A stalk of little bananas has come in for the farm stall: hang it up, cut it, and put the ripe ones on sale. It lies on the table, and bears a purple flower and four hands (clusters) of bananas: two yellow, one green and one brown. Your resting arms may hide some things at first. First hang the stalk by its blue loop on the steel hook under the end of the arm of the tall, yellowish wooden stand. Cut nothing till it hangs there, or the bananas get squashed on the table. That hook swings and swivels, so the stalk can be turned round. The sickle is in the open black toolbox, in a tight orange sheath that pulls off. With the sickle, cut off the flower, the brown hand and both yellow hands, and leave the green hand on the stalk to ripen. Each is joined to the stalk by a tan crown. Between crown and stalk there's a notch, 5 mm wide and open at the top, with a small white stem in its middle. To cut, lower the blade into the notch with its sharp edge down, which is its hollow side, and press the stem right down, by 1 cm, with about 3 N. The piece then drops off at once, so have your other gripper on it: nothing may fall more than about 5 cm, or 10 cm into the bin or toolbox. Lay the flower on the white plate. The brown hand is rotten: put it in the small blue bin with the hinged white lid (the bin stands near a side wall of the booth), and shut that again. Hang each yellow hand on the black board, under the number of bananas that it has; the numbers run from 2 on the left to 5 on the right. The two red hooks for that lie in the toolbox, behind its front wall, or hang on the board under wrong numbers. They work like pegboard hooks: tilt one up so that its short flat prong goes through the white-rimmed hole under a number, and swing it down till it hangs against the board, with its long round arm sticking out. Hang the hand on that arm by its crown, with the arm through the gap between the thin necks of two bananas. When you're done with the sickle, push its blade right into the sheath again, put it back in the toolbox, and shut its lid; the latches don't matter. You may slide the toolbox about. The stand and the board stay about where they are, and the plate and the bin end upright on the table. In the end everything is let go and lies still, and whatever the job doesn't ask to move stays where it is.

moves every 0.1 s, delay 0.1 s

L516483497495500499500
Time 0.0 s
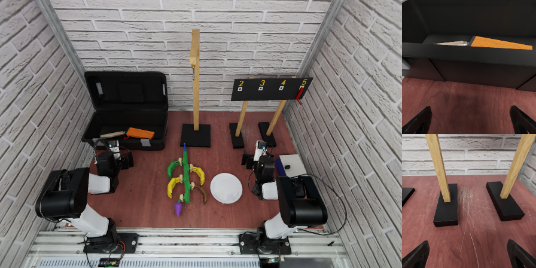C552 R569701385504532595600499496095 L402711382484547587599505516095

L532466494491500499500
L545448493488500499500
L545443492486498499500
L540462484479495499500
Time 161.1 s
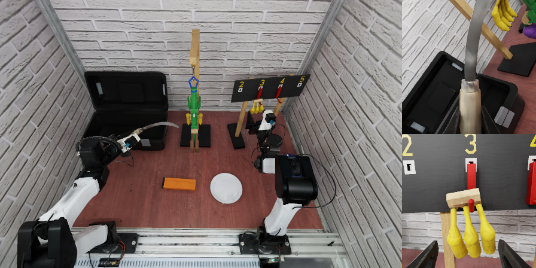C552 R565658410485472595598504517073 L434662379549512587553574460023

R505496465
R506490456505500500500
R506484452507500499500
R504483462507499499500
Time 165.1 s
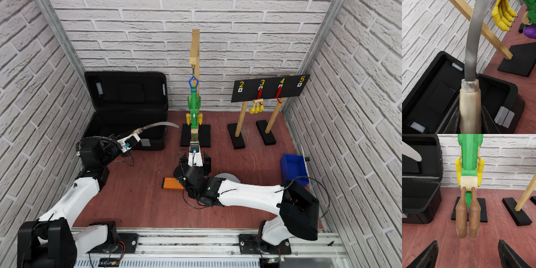C552 R496670360495528596600499506073 L434662379549512587553574460023

R501491500502503500500
R503491500502503500500
R502491499
R502491499
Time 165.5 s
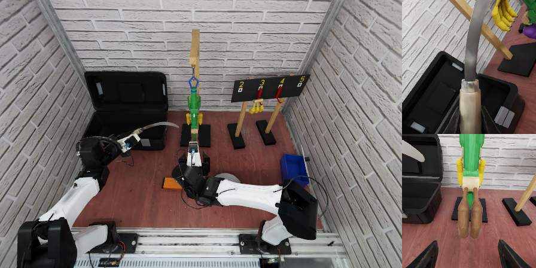C552 R496670360496528596600498505073 L434662379549512587553574460023

R501492500
R501495500
R501498500
hold
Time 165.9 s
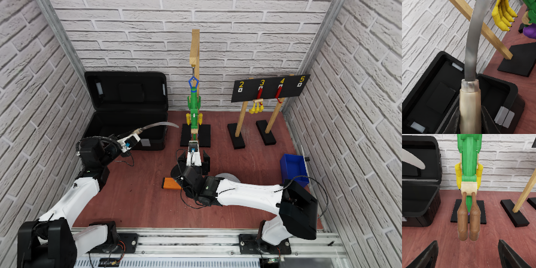C552 R496668360497526596600498503073 L434662379549512587553574460023

hold
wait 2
R499500504498500502500 L506501502500502501490
R499500508495501503500 L512502504500504501490
R499503517496501503500 L517502506500506501490
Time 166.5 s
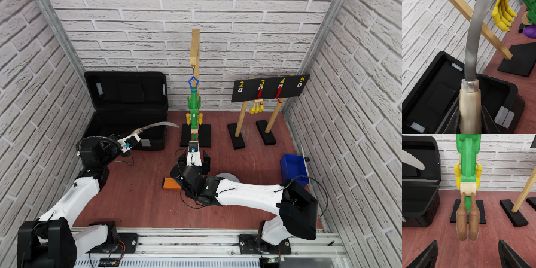C552 R496667360498527596600499503073 L435662379549512586553574459023

R499509523496500501500 L519502507501506501490
R500515526497499499500 L527499504502504501490
R496514527498497500500 L535496502503502501490
R494508523499496501500 L540494501503500501490
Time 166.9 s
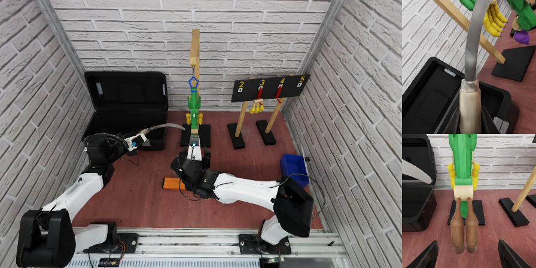C552 R497670367501530595600499499073 L443665380555515582549574454023

R493504521500496502500 L537494503503497500490
R493500513500496502500 L534496506502495499490
R493499508500496502500 L529497507502494499490
R494498505500496501500 L518496508502494498490
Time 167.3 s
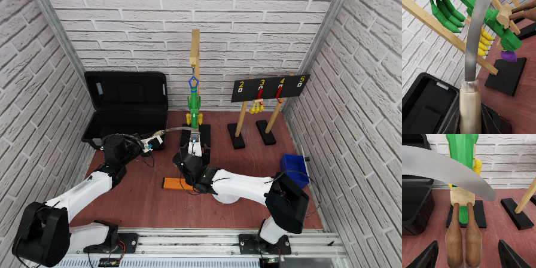C552 R496672372501531595600500499073 L458665380558515580546575452023

R495498504500497501500 L513495509502494498490
R496498504 L511495510503495498490
R496498504 L510494508503496498490
R497499503 L509497508502497497490
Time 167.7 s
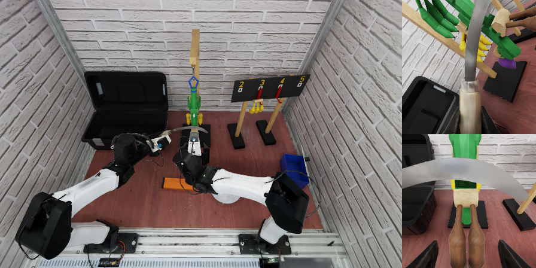C552 R496671372499531595600500501073 L464666381556516581546576453023

R498500502 L507497508502497497490
R498501501 L507497508503498497490
L505496506503498497490
L503496506503498497490
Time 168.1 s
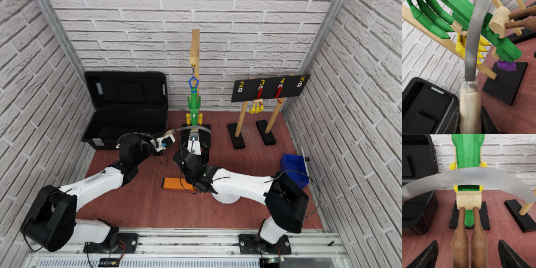C552 R495671373498531595600501502073 L467668383555517582546576454023

L502496507503499497490
L502498507502499497490
L502499507502499497490
L501496505502499497490
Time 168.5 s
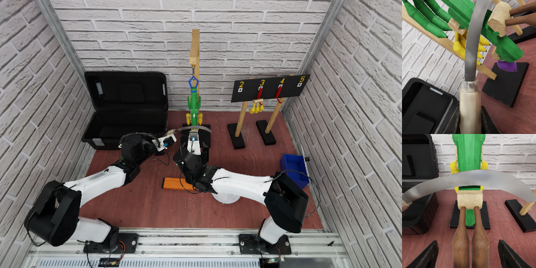C552 R495672373497531595600501503073 L468670385555516582547576454023

L500493504503499497490
L499492503503499498490
L499492503503499498490
L499493502502499498490
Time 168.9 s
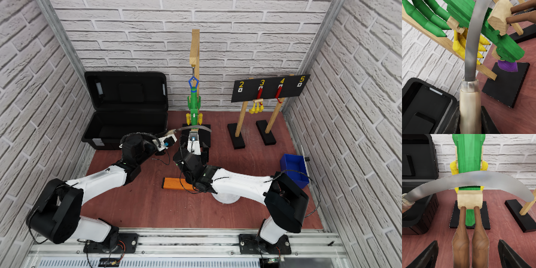C552 R495672373497531595600501503073 L468670385555516582547576454023

L499494502502499498490
L499495502
L499497502
hold
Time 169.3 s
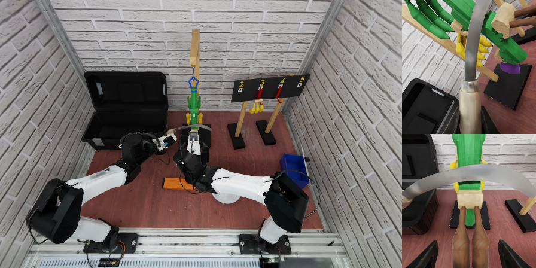C552 R495672373497531595600501503073 L468669386555514583548576456023

hold
hold
hold
R502500499 L498502500499499499490
R503500499 L495504501499497498490
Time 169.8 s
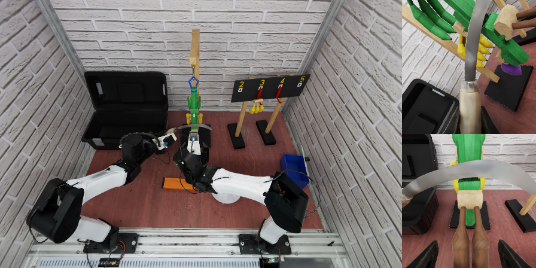C552 R495672373497531595600501503073 L468668386555513583549576456023

R502500499 L495506501499497498490
R502500499 L495510500499497499490
R503500499 L497515499
R502500499 L497519497
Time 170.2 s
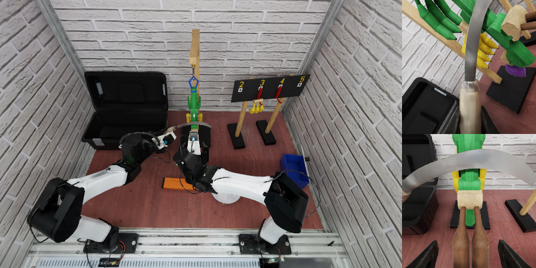C552 R495672373497531595600501503073 L468667387553511584551575458023

R502500499 L497519496
R502500499 L498519495
R502500499 L498519495
R502500499 L498518495
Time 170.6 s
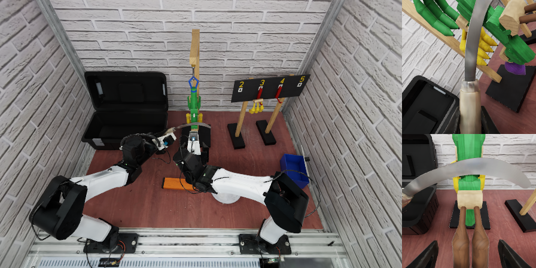C552 R495672373497531595600501503073 L467669387553510584552575459023

R502500499 L498517496
R502500499 L498513496
R502500499500500500460 L498511496
R502500499500500500460 L498512496
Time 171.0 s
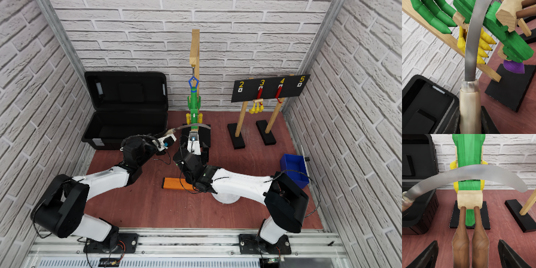C552 R495672373497531595600500503064 L467671387552510585552575459023

R502500499501500500476 L498513495497500501490
R501499500501500500494 L498511496
R501499500501500500494 L499507498
R500499500500500500494 L500503499
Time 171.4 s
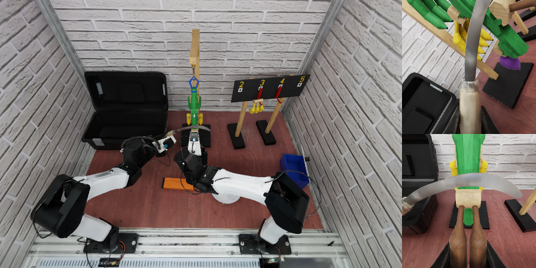C552 R495672372497531595600500503037 L467673386552512584552574457023

R500499500500500500504 L500502499
L500502499
L499502500
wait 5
L500506499
L500511499
L499521498497500502490
L499529498495500505490
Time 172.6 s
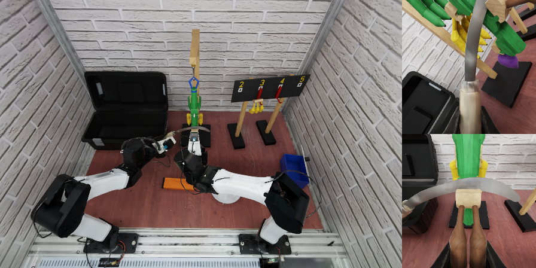C552 R495672372497531595600500503037 L467674385552512584552574457023

L498540495490501508490
L497551494486501511490
L497551493486501512490
L497553492485501513490
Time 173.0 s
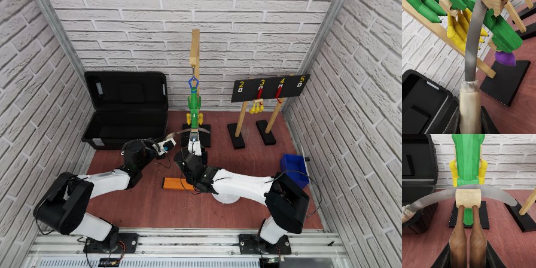C552 R495672372497531595600500503037 L466677385552512584552573457023

L497553492485501513490
L497553492485501513490
L498537495490501509490
L498526497493501507490
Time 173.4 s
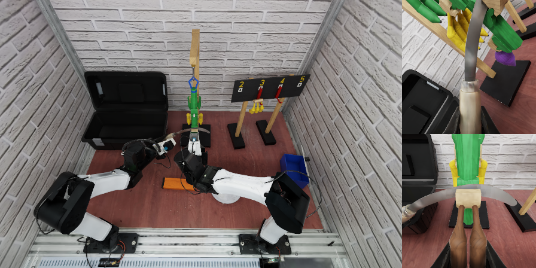C552 R495672372497531595600500503037 L467677385552512584553573457023

L499521498494501506490
R500498498 L501513498496501504490
R500498496499500500500 L501508499498501503490
R500497495 L501503500499501502490
R500497496498501501500 L501501501500501501490
R499496493498501502500
R499496491497501502500
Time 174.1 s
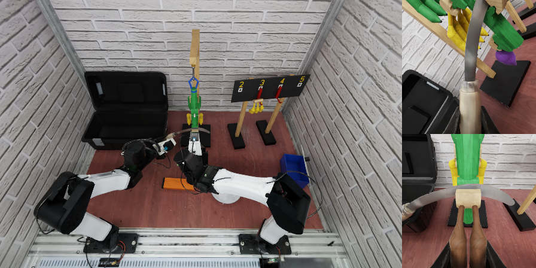C552 R496672372498532595600499502037 L467677385552512584552574457023

R499496489497500502500
R499497492
R499498492497500501500
R498498491497501501500
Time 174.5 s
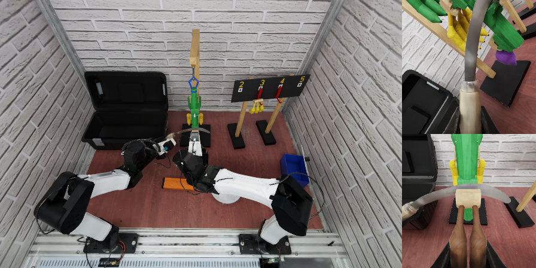C552 R496670370498535594600499502037 L467677385552512584552574457023

R497498491497500501500
R498499493
R499500496
R499500497
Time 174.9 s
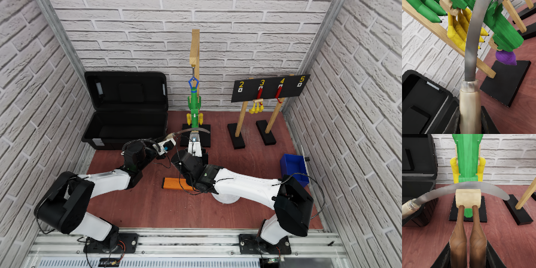C552 R496670368498537593600499502037 L467677385552512584552574457023

R498500498
R497499498
R497498498
R498499499
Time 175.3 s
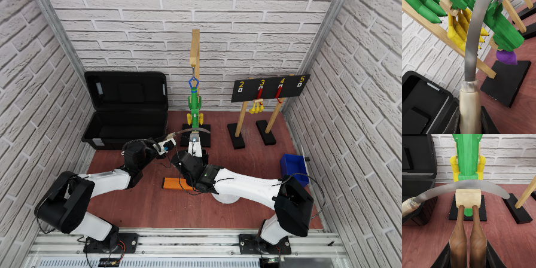C552 R496670367498537593600499502037 L467677386553512584552574457023

hold
hold
hold
R500500494 L500494500
R500499487 L500487499500501500490
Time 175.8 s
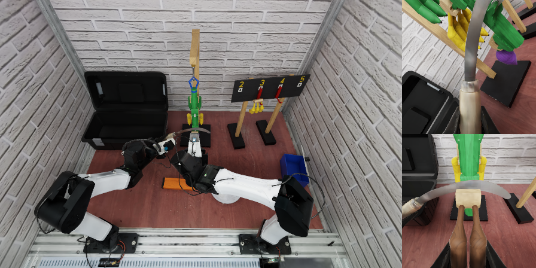C552 R496670367498537593600500502037 L467677386553512584552574457023

R500498477 L500481498
R502498471 L499475495501502500490
R505499469 L499470493
R507501469500503498500 L499465492503501498490
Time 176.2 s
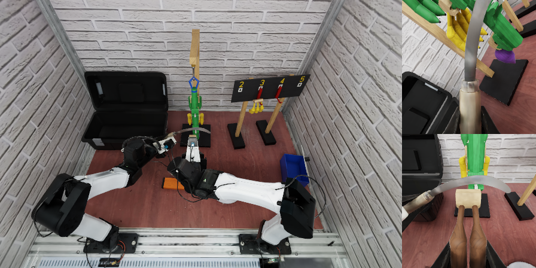C552 R494668360495537593600502504037 L467676385553516583549574454022

R532510484495507491500 L499463490504500497490
R556517499491511484500 L499460489505500496490
R576519510488514478500 L500461487506500496490
R584522511485515475500 L500462486506499496490
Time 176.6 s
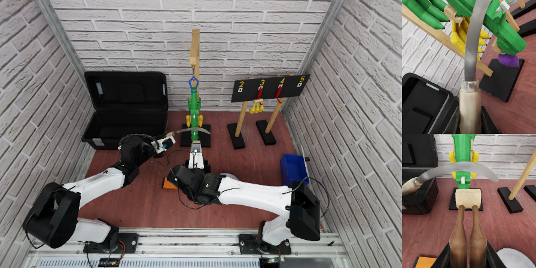C552 R502668355502540592600496499037 L466672383554519582547574452022

R583527506481514473500 L500468490506499495490
R581531503477513472500 L501471494506499495490
R581531500472513473500 L495474498506499495490
R580527498470513474500 L489474499506499495490
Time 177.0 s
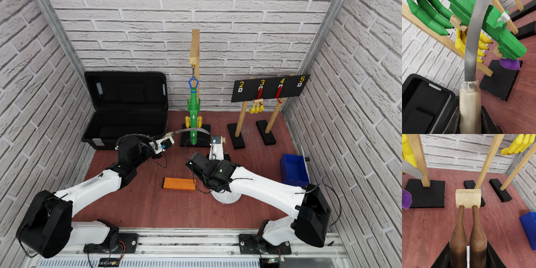C552 R527671361529549583595475482037 L466669380554520582547574451022

R579522496467513477500 L482472499507499495490
R576519496465513480500 L476471498508499495490
R574521497461513483500 L474473496508500495490
R573524497458513486500 L474478494507501495490
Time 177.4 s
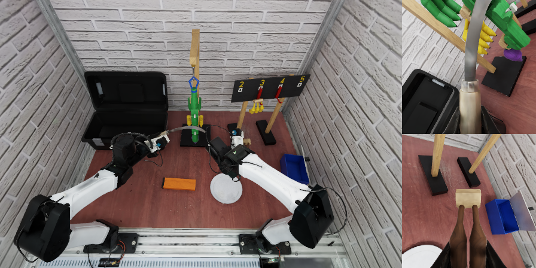C552 R553674364554559560583453472037 L460667381552519583548574453022

R571526497457511491500 L474484493505502496490
R570526497458510496500 L475487492504503496490
R567527498460508501500 L475487492505503497490
R565528499462507505500 L476487491505504497490
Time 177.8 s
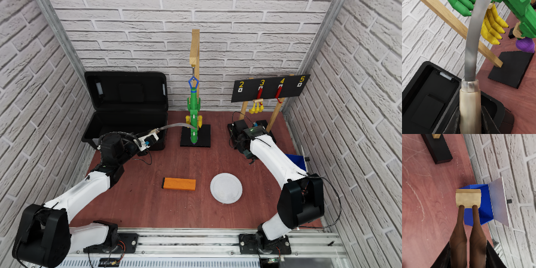C552 R579678367568568526573437473037 L449666382551517584550574454022

R563531498465505509500 L468487491505504497490
R562532498468504511500 L461487491505504497490
R538526495476501510500 L457488491505504498490
R514520494483497508500 L459489490505505498490
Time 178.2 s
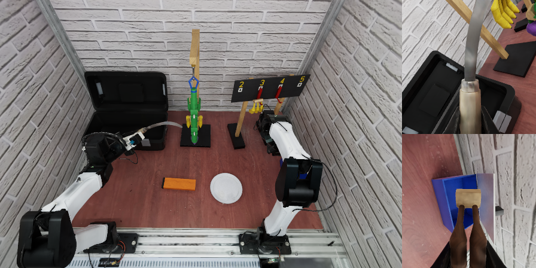C552 R602684369566575498573435479037 L435665382550516585552573456022

R495515492487494507500 L465491488505507499490
R492512493490495506500 L469492487505507499490
R494511493491497505500 L471494488504507499490
R495511493492498504500 L471493488505507499490
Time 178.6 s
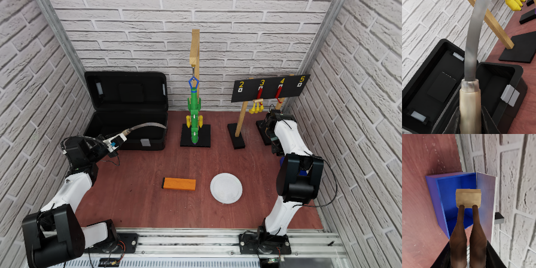C552 R605686369564577495576436485037 L419666379549515586554572456022

R496510495493498503500 L484491492505506500490
R498508497495499502500 L497487494505506501490
R499505498497499501500 L507485496506506501490
R500503498 L507485498505504501490
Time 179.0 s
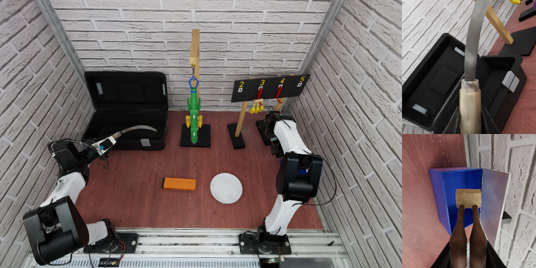C552 R604688368562578491578438490037 L411668377551515585554571455022

R500501499 L506486499505503501490
L504486499505502501490
L503487500504502501490
L502489500504501501490
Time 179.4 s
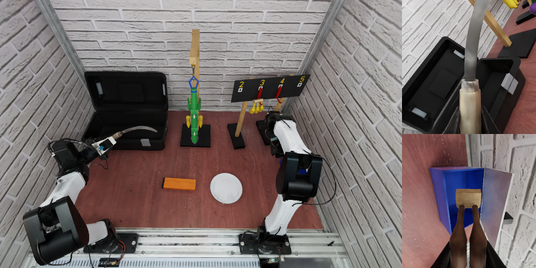C552 R604688368561578491578438490037 L412667377553514584553572455022

L502491500503500501490
L502495499
L501497499
hold
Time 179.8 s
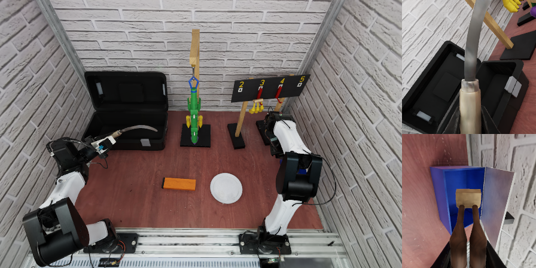C552 R604688367561578490578438491037 L413664377554512584551574457022

L499502501
L499502501
L499502500
L499502501
L499502501
L499502500
L499502500
L500502500
L500502500
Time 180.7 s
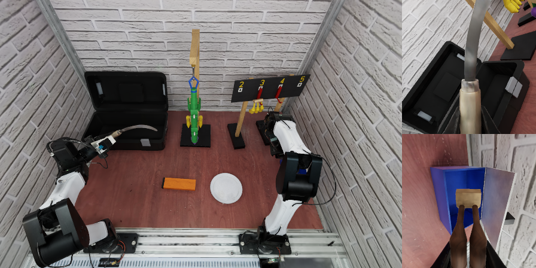C552 R604688367561578491578438491037 L412663377553511584552574457023

R508509498
R516519496
R522527495500501500500
R527526498
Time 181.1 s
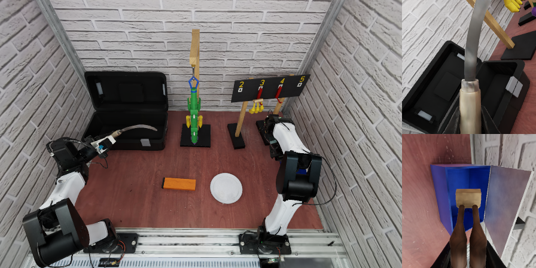C552 R605693366561578489578438492037 L412664377553511584552574457023

R525522502504500499500
R522520504504499499500
R519518505504499499500
R519515506503498499500
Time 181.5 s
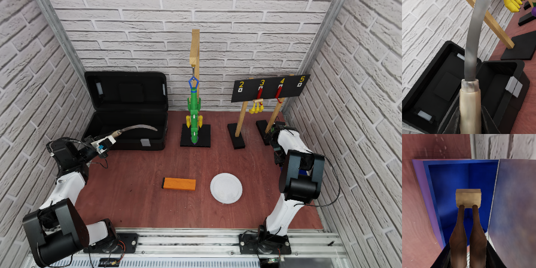C552 R612702363561578488578438490037 L412664377553512584552574457023

R514510506
R509506505
R505503505501499500514
R504503502500499500511
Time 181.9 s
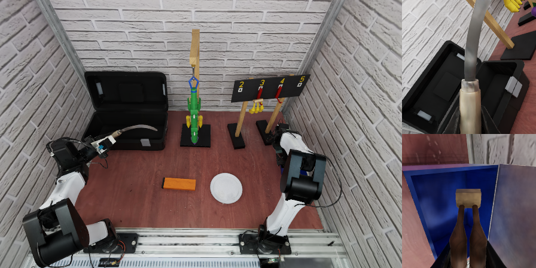C552 R615704364561578490577438489039 L412664377553512584552574457023

R503503501499499500507
R503503500
R503502499
R502502499
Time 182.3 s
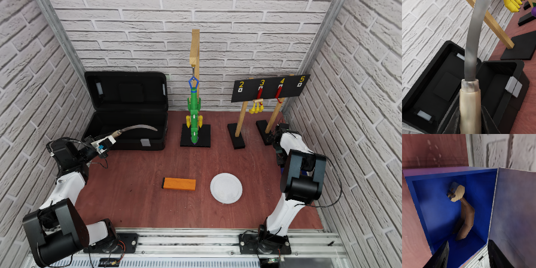C552 R615704365562578491577438489048 L412664377553512584552574457023

R501502499
R500502500
R492492501
R484481502
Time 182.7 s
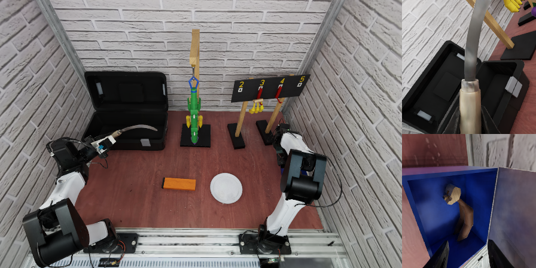C552 R616705365562578491578438490048 L412664377553512584552574457023

R478470504
R474462506
R473459503
R474459498501503500500
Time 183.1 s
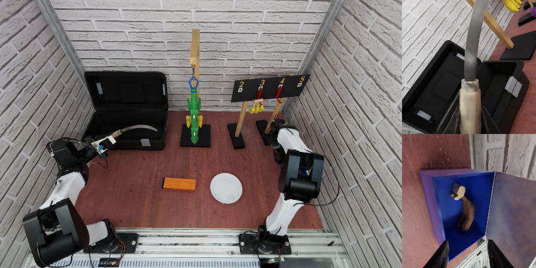C552 R610698367561578492578438492048 L412664377553512584552574457023

R482470495500504500500
R490480493500504500500
R496489492500503500500
R497492494
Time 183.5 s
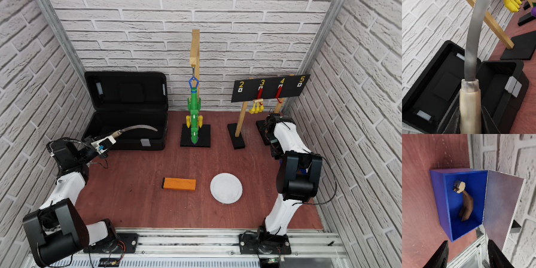C552 R605692368561578491578438491048 L412664377553512584552574457023

R498492497
R498492497
R498492498
R498492500
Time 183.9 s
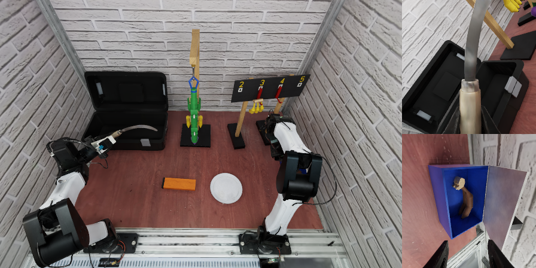C552 R605691366561578489578438491048 L412664377553512584552574457023

R498492501
R499493502
R500496502
hold
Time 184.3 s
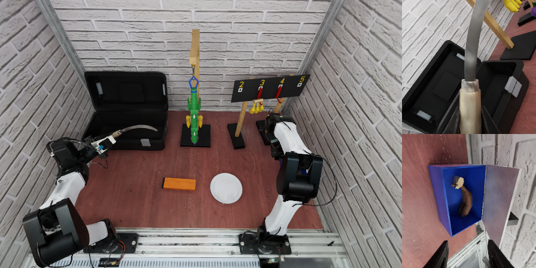C552 R604690366561578490578438489048 L412664377553512584552574457023

hold
hold
hold
R501494494505497511473
R501486487510495523473
